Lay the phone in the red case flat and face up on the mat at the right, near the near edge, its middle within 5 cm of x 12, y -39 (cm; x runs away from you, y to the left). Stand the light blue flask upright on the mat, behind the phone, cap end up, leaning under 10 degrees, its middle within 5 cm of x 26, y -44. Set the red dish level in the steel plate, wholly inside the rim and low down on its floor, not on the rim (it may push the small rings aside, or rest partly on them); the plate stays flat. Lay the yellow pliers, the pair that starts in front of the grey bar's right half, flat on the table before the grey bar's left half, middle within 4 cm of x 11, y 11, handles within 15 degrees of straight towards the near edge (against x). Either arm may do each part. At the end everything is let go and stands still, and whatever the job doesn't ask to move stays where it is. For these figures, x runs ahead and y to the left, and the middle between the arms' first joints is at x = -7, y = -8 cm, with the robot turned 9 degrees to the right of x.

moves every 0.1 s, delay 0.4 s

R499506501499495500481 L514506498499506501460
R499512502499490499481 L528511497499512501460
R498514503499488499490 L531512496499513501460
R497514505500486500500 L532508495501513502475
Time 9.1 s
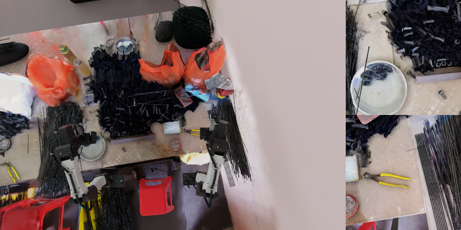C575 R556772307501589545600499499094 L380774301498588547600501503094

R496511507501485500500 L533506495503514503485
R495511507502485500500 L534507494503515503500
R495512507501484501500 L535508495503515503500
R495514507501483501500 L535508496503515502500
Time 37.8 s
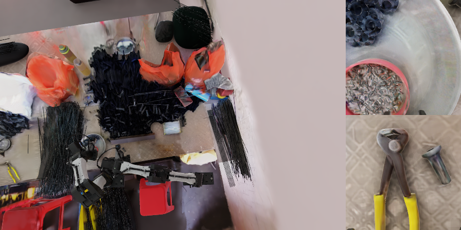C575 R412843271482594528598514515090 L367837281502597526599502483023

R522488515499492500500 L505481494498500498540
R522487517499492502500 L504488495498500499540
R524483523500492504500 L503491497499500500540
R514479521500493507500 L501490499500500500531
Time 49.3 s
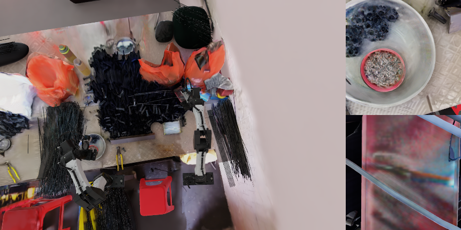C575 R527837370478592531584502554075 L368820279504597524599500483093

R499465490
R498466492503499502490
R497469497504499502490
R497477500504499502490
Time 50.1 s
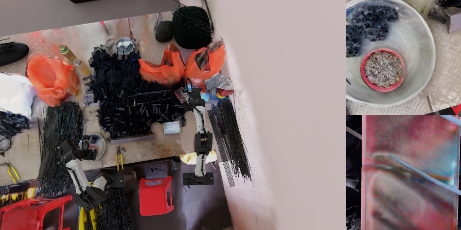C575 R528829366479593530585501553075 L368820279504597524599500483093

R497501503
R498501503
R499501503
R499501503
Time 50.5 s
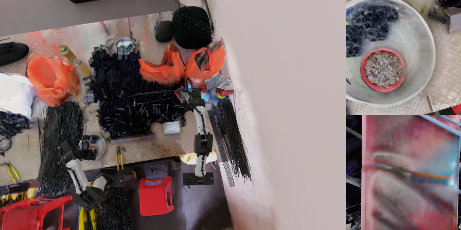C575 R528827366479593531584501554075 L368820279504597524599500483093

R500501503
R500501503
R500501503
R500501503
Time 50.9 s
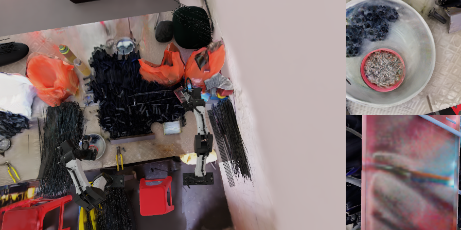C575 R527827366478592531584502554075 L368820279504597524599500483093

R500501503
R500501503
R500501502
R500501502
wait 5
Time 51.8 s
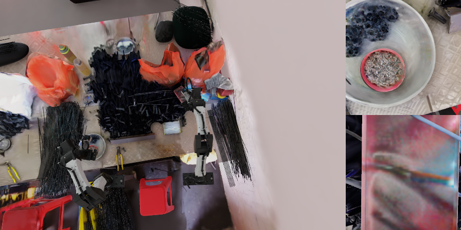C575 R527826367478592532584502554075 L368820279504597524599500483093

hold
R504503486500495500490
R508504471499491500490
R511505461499489500490
R514496454500487500490
R513485457505486501490
R511483457506484501490
R505485469505487502490
R505492467503487502490
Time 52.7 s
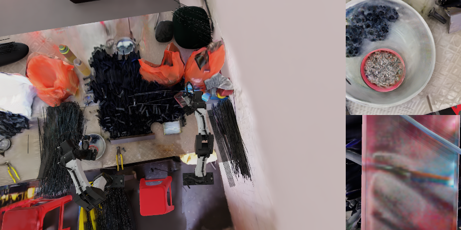C575 R529833358476594526580504560075 L368820279504597524599500483093

R506499461502486502490
R508503449500484501490
R506498460500487501490
R504497462501486502490
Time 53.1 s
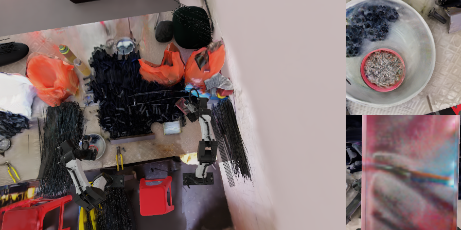C575 R533830348472593526572502569075 L368820279504597524599500483093

R504499457501485503490
R506505445499483503490
R504502456499487502490
R502503456499486502490
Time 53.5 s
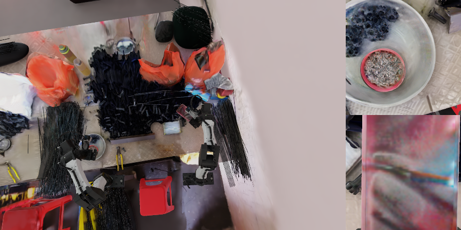C575 R537833339470592523563501578075 L368820279504597524599500483093

R501505452498485503490
R502509442496483504490
R501506453496487504490
R500507451496486504490
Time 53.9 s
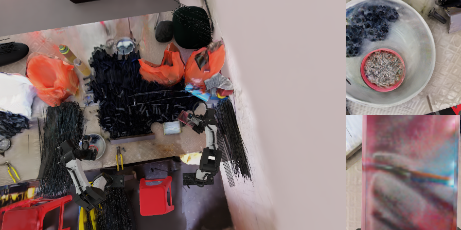C575 R540834329468592521553499585075 L368820279504597524599500483093

R498508446495484504490
R499510439494483504490
R498507447494487504490
R494509451493489505490
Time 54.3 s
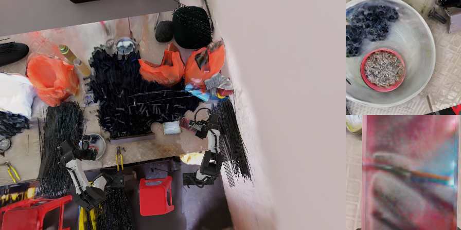C575 R544837320466592519542496591075 L368820279504597524599500483093

R492510455492491506490
R491512456492493506490
R491511459492495506490
R490509463493496506490
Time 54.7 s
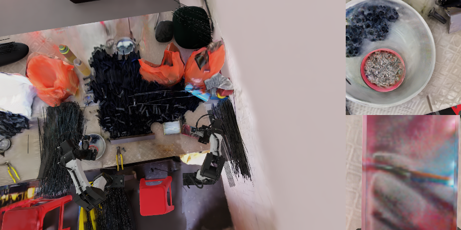C575 R547840311465592517530494595075 L368820279504597524599500483093

R491506468494497505490
R490503473494498505490
R489503475494499505490
R489505476494499505490
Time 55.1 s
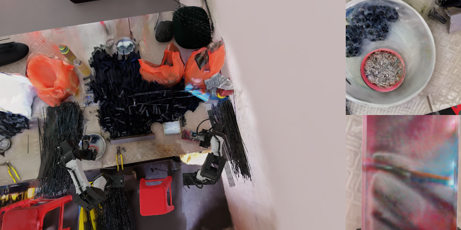C575 R548844305464592513523496597075 L368820279504597524599500483093

R489507474493500505490
R489509474493500506490
R489507474492500506490
R489505475492500506490
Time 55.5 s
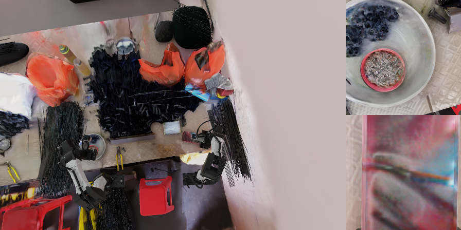C575 R548846303464592513521495598075 L368820279504597524599500483093

R488504475491501506490
R487504474491501506490
R487504474490501506490
R487504473490501507490
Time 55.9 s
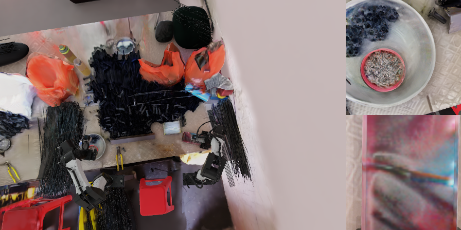C575 R548847303465592514520493598075 L368820279504597524599500483093

R489503476491501506490
R491501479492501505490
R492500484493500503490
R494498489495500502490
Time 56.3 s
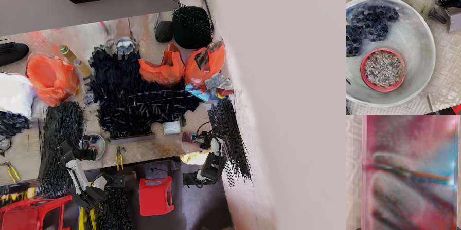C575 R548848302464592514520493598075 L368820279504597524599500483093

R496498493497500502490
R498498496
R499498499
hold
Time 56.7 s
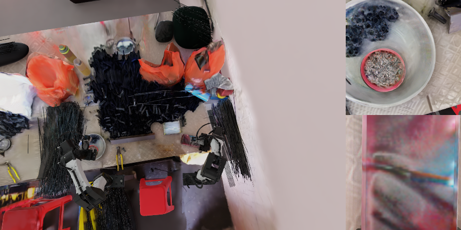C575 R546849298461591509521499598075 L368820279504597524599500483093

R500499501
R500499502
R500499502
R500499502
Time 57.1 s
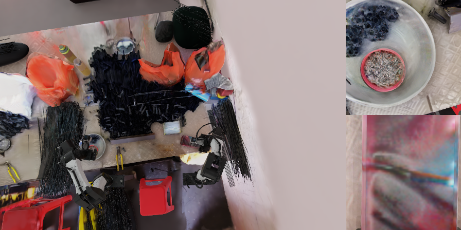C575 R545849296460591506521502598075 L368820279504597524599500483093

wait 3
R501500501500500499521
R501500501500500499521
R501500501500500499518
R502501500
R503502500
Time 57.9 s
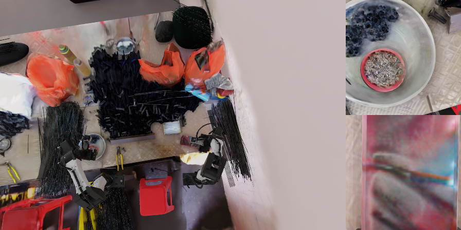C575 R545848296459591507521502598075 L368820279504597524599500483093

R503502500
R503485500
R503468500
R502450512501502496500
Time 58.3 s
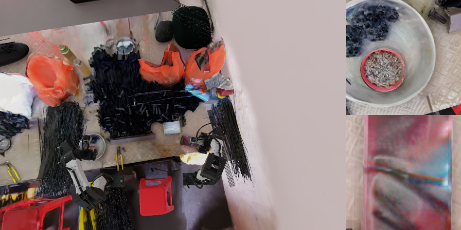C575 R545848297458591508521501598093 L368820279504597524599500483093

R501442520502504495500
R498447530501506493500
R496455536500508492500
R498471538500510491491
R500483539500512490491
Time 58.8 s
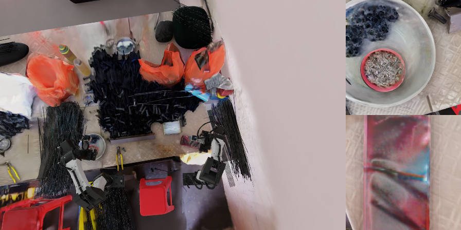C575 R546837301460591512522497598093 L368820279504597524599500483093

R503495539499512490494
R505503529498510492500
R506505535500510491500
R507504542503510490500
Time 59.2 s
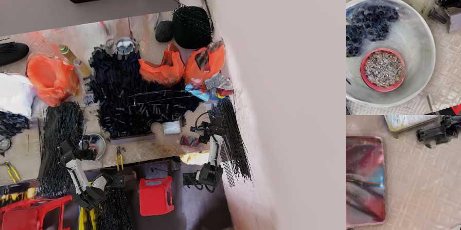C575 R544820314466592521525487596088 L368820279504597524599500483093

R505502554506510488500
R506503544506508490500
R507502547507509490500
R508501551508510489500
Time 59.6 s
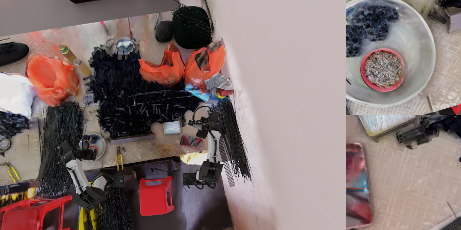C575 R543818321473594522532488594085 L368820279504597524599500483093

R506500561510511488500
R505502549509509490500
R506502550509509489500
R507501553509510489500
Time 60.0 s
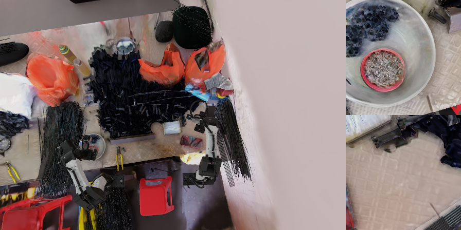C575 R542818329480595524536485592085 L368820279504597524599500483093

R506499563511511487500
R506502549509509490500
R506502549509509489500
R507500552510510489500
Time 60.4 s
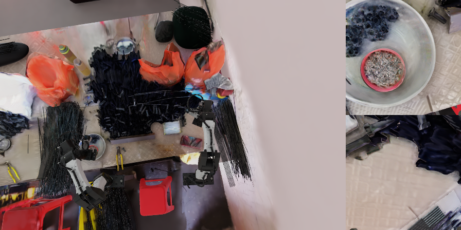C575 R542817340488595529540478589085 L368820279504597524599500483093

R505499558511510488500
R504503546509509490500
R505504540507509491500
R507504537507508491500
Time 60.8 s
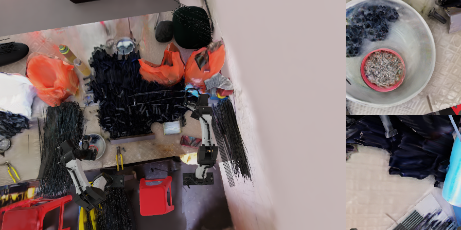C575 R542815354498594535543470585085 L368820279504597524599500483093

R506503537507508491500
R505506530505507492500
R504508526504506493500
R504508522503506493500
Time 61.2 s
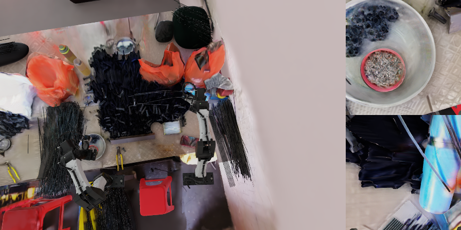C575 R541814365505591540545462581085 L368820279504597524599500483093

R504508521503506494500
R504508520503505494500
R504509520503505494500
R504509520503505494500
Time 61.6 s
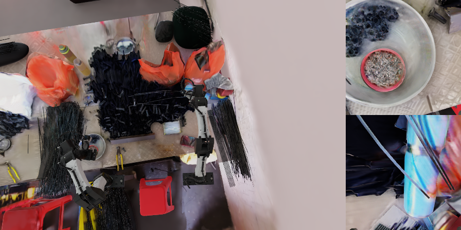C575 R541813372510590543547457577085 L368820279504597524599500483093

R503510517503505494500
R503510514503504495500
R503510512502504495500
R503510512502503496500
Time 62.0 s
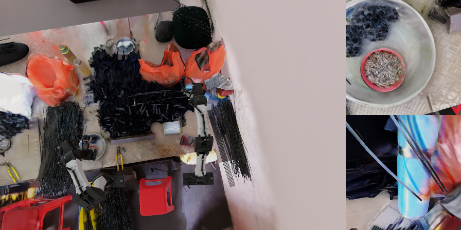C575 R541812374512589544547456576085 L368820279504597524599500483093

R503510512503503496500
R503510513503503496500
R503508513503503497500
R502505512503502498500
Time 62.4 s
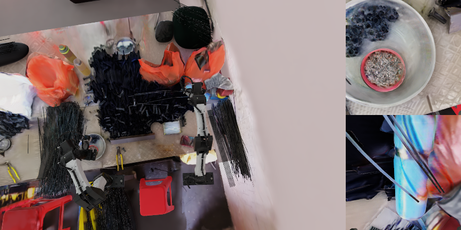C575 R541812375514589544547455576085 L368820279504597524599500483093

R501498510504501499500
R501492507505501499500
R500491505504500500500
R499493502
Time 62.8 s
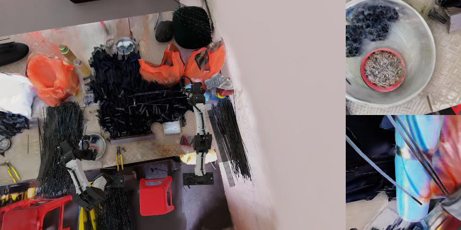C575 R542816376517589542548455575085 L368820279504597524599500483093

R499495499
R499496499
R499496498
R499496498
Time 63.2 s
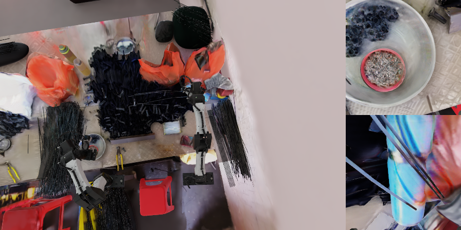C575 R543816378519587545548452573085 L368820279504597524599500483093

R499496498
R499496498
R499496498
R499496498
R499496498
R499497498
R500497498
R500498499
hold
R500502499
R500502499
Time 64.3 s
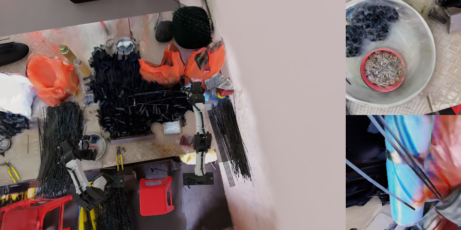C575 R542815379519587546548451573085 L368820279504597524599500483093

R500502499
R500502499
R500502499
R500502499
R500502499
R500502499
R506514506
R512526512498500500500
R513531515
R513541521
R513547524
R512545525
R510537523
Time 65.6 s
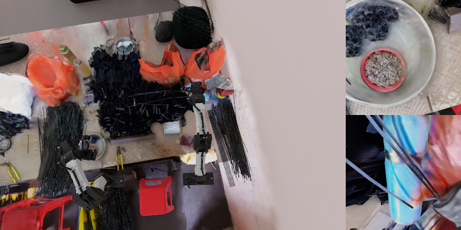C575 R543815379519587546548451573085 L368820279504597524599500483093

R508530522
R507525520
R507525518
R507526515
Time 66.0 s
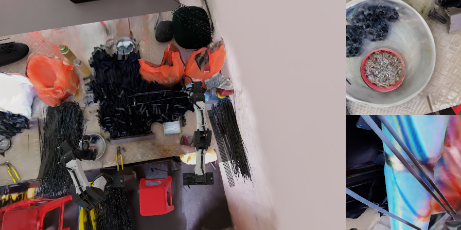C575 R545825382520588543548453574085 L368820279504597524599500483093

R507524513
R507523512
R507523513
R507525513
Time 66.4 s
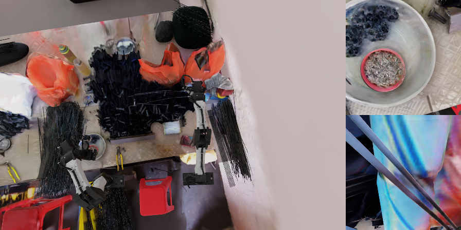C575 R546828385519587545547452574085 L368820279504597524599500483093

R507526513
R507525511
R507522510
R506519509
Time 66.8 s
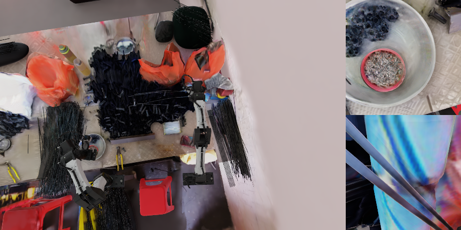C575 R546830387519587545547451574085 L368820279504597524599500483093

R506518509
R506518509
R506519508
R505518506
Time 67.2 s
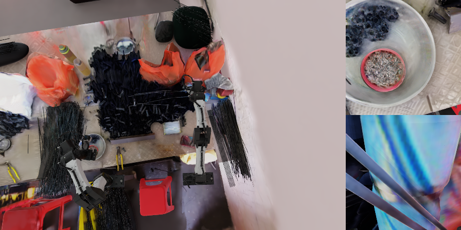C575 R546832388519587545547452574085 L368820279504597524599500483093

R503513502
R502505503
R502504502
R502504502
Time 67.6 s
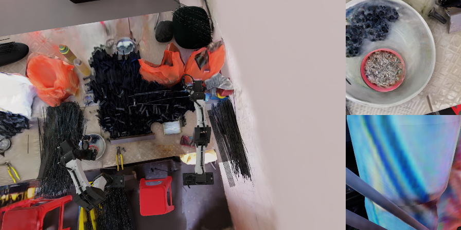C575 R547834389519587545548452573085 L368820279504597524599500483093

R502504501
R501504501
R501504501
R501504501
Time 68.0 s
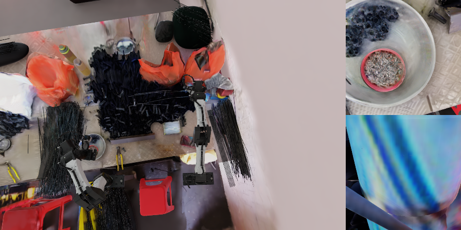C575 R547835389518587545548452574085 L368820279504597524599500483093

R501503501
R501503500
R501503500
R501503500
R501503500
R501503500
R501503500
R501503500
R501503500499500500460
R501503500499500500460
R501500500500500500460
R500501499499501500460
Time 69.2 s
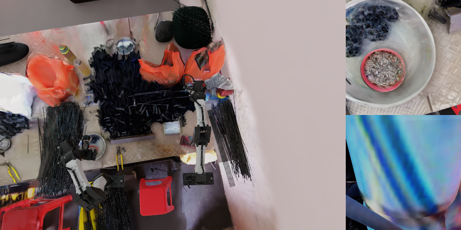C575 R548835390518587545548452574084 L368820279504597524599500483093

R500502499499501500460
R500501499499501500460
R501501499
R501501499
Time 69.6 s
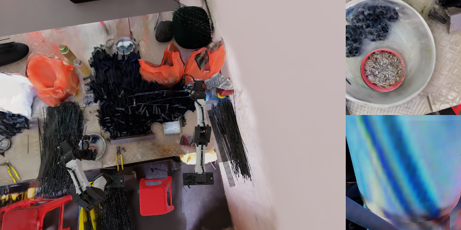C575 R548836390517588545547452574062 L368820279504597524599500483093

R500494494
R499487490
R497471479
R494454469
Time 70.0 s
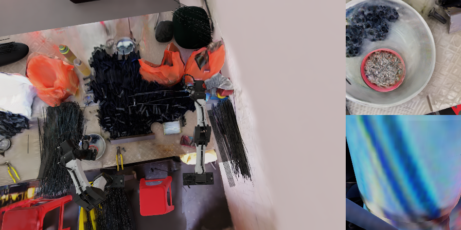C575 R547836390517588545547453574062 L368820279504597524599500483093

R494455470
R494455473
R494456474
R494457474
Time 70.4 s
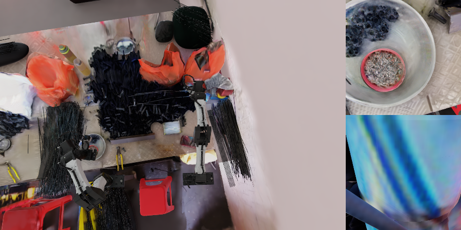C575 R547836390517587545547452574062 L368820279504597524599500483093

R494456474
R493456474
R495458475
R495462479
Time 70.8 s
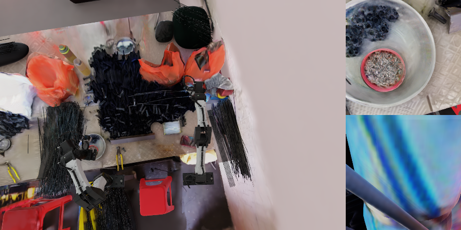C575 R548835389517587547547451573062 L368820279504597524599500483093

R495470485
R495478495
R497483503504499499490
R500487507505500499490
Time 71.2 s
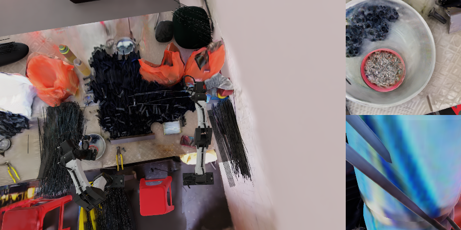C575 R548831385518588544549453574062 L368820279504597524599500483093

R502490508505500499490
R503492508505500500490
R503493507504500500490
R502493507504500500490
